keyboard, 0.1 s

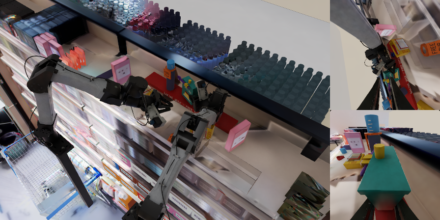R 142 937 912, -49 26 83, 86 0 51, 36. L 16 806 718, 88 45 16, -45 89 -7, 22. Camera 1023, 0 75 66, 100 0 0

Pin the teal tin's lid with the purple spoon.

R> f1 x36 L> x1
